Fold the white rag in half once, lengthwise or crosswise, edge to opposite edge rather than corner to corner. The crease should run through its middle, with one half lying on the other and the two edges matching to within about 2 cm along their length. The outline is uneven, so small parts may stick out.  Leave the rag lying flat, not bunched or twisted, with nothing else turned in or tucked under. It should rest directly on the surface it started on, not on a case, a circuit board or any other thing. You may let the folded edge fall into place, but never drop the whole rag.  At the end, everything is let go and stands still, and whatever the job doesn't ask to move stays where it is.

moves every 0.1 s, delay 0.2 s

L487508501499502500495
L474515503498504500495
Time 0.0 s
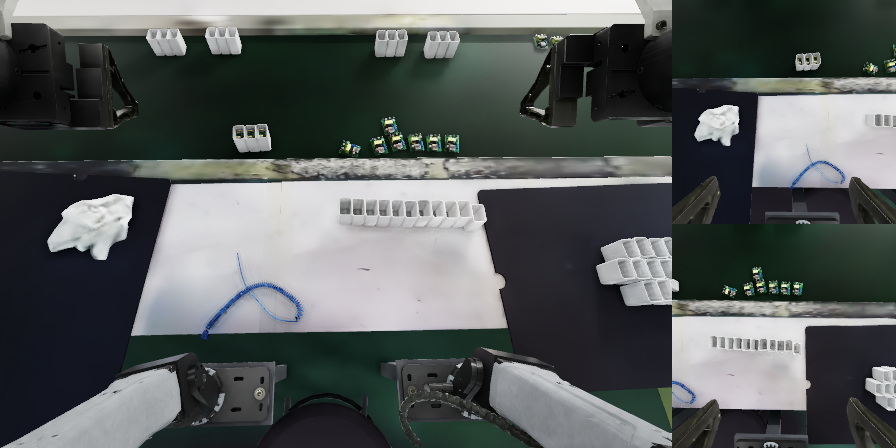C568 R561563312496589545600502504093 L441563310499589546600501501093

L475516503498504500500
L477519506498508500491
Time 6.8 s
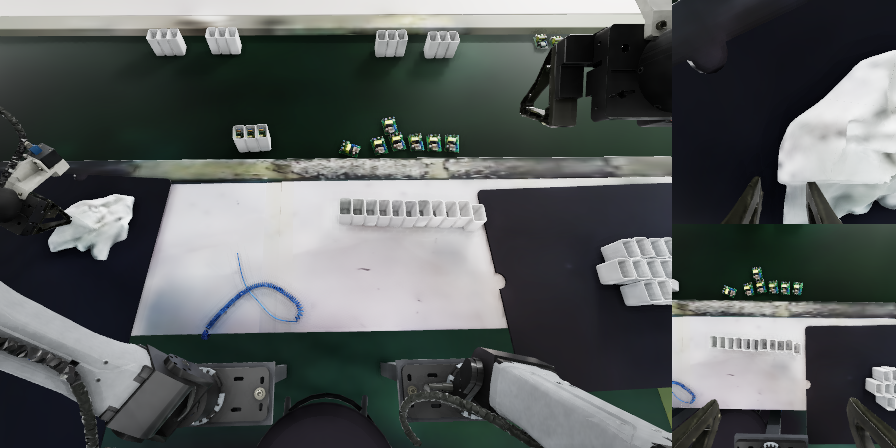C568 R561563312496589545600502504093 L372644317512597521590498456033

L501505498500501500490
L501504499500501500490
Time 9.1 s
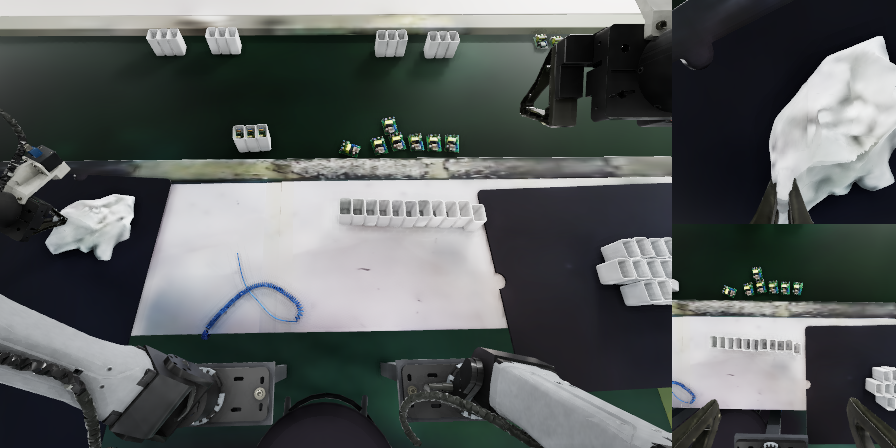C568 R561563312496589545600502504093 L377638313508597524590504456008

L508477497512498527493
L505480499513498529493
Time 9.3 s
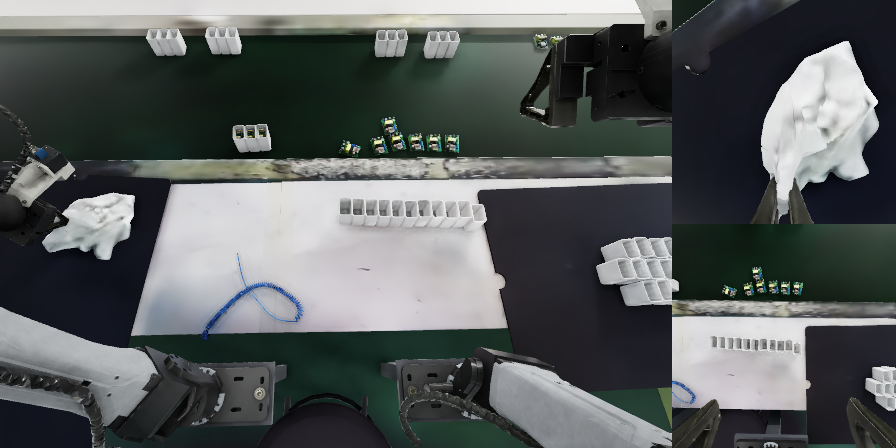C568 R561563312496589545600502504093 L382635311502596528589511455008

L502484500514497530493
L501487501515497531493
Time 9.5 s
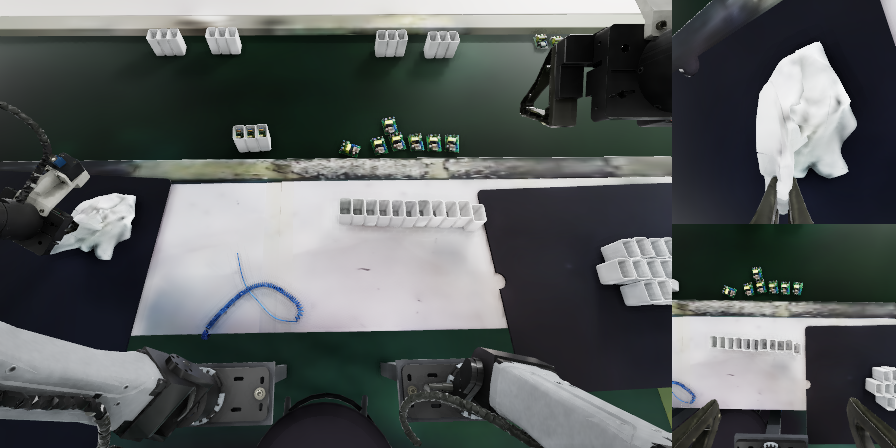C568 R561563312496589545600502504093 L388634308494595532587521455008

L499491502516497531493
L496492504516496530493
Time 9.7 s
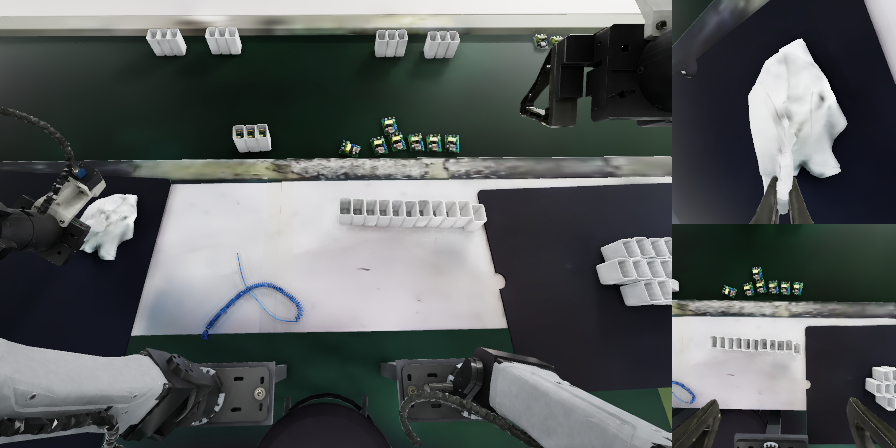C568 R561563312496589545600502504093 L392635306484592536584532455008

L488487508514496525493
L484483511513495523493
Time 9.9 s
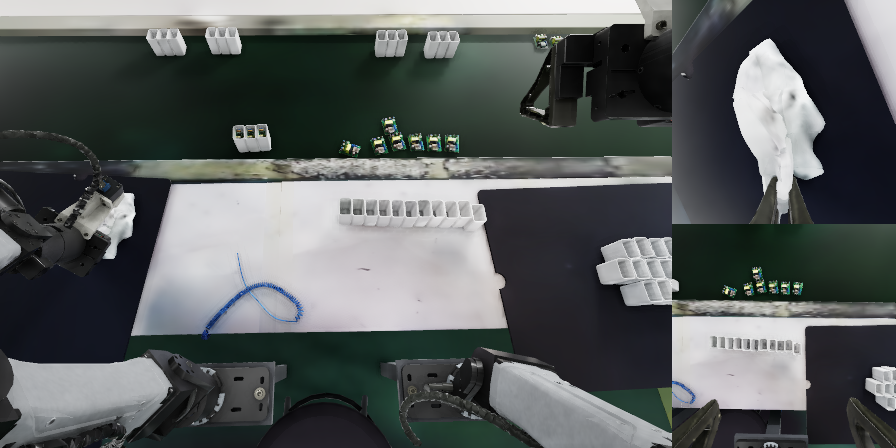C568 R561563312496589545600502504093 L397637303475588540579542456008

L484482511513495521493
L489486507511496519493
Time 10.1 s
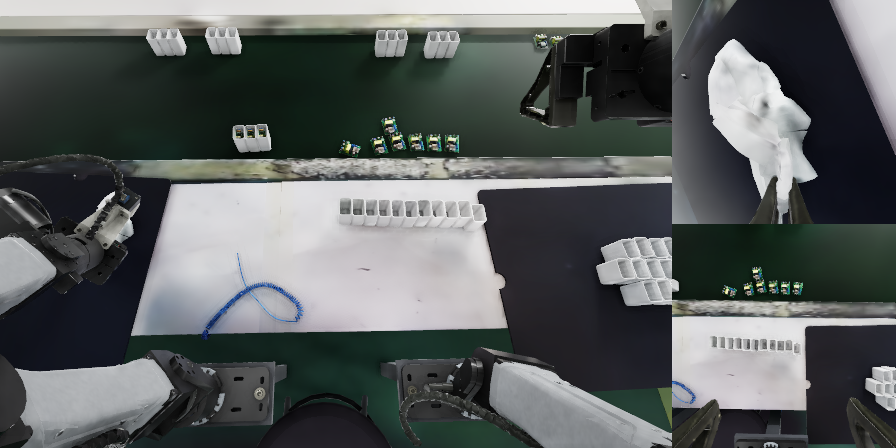C568 R561563312496589545600502504093 L398639303468584544575550458008

L489486506510496516493
L487484507509496514493
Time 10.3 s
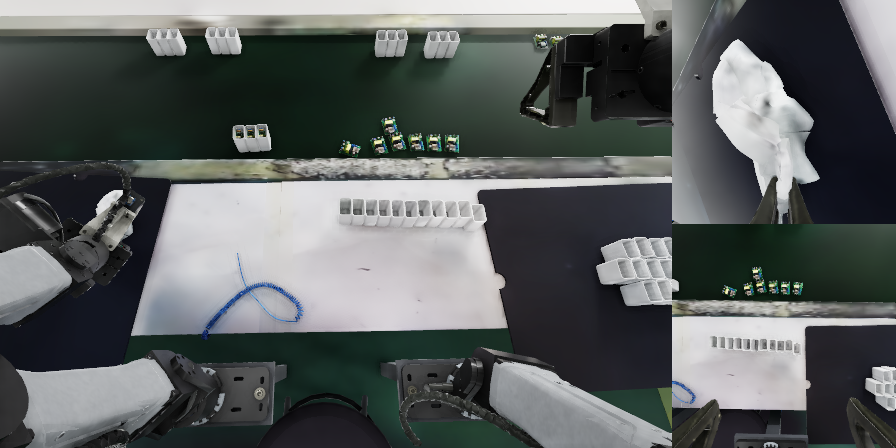C568 R561563312496589545600502504093 L398640303463580546572557460008

L489486507508496512493
L491489506507496510493
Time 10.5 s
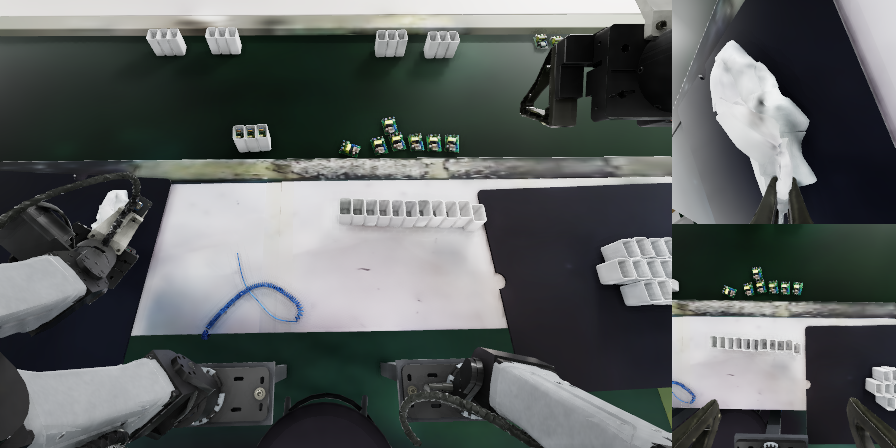C568 R561563312496589545600502504093 L399640302459577548569561461008

L492492504506496509493
L492494503505496508493
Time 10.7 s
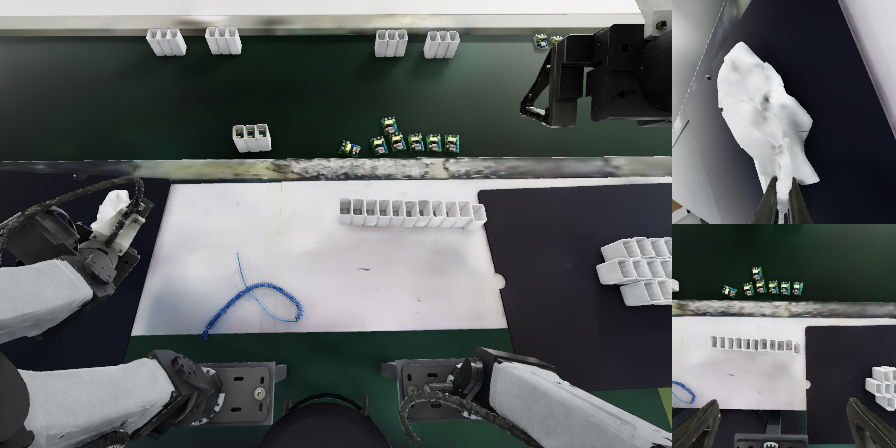C568 R561563312496589545600502504093 L399640303457575550567564463008

L491492504505496507493
L490490504504496506493
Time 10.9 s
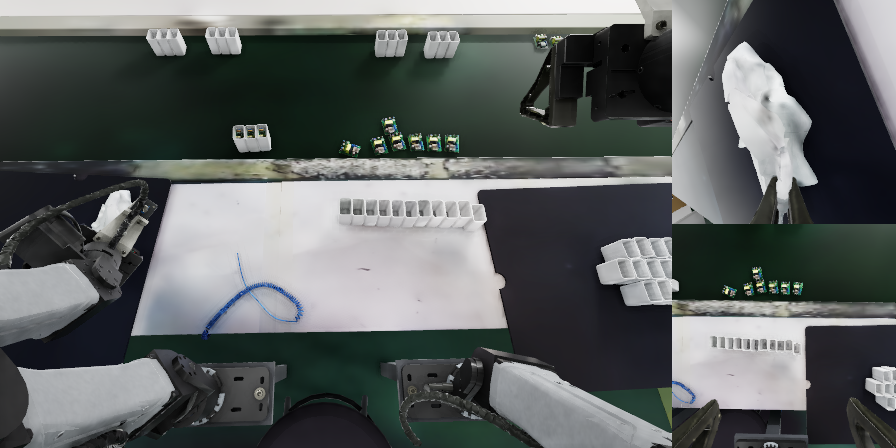C568 R561563312496589545600502504093 L400641303455574551566566463008

L490490504504496505493
L491491504503496505493
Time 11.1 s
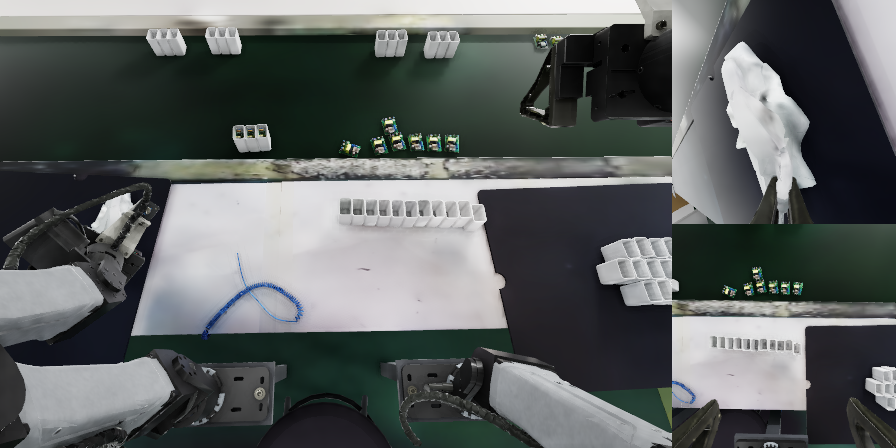C568 R561563312496589545600502504093 L400641303454573551565567464008

L491491504503496505493
L492491503503497504493
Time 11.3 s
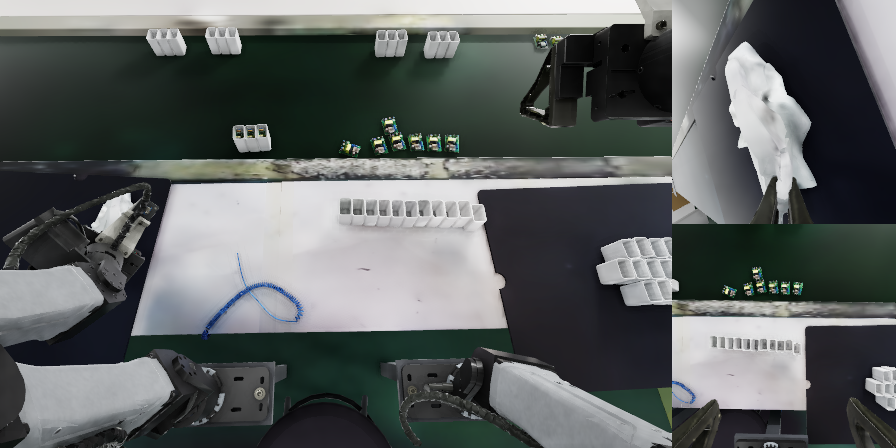C568 R561563312496589545600502504093 L399641303454572552565567464008

L493493503503497503493
L495494502502498503493
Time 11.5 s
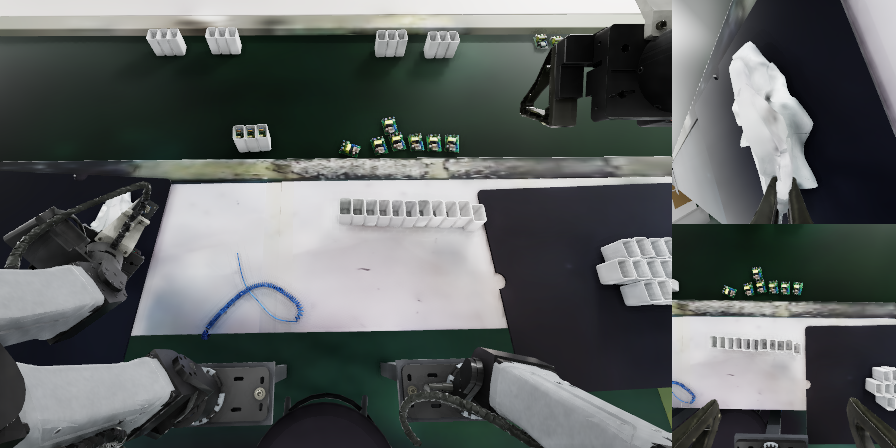C568 R561563312496589545600502504093 L399640303452571551564568465008

L496496501
L498498501
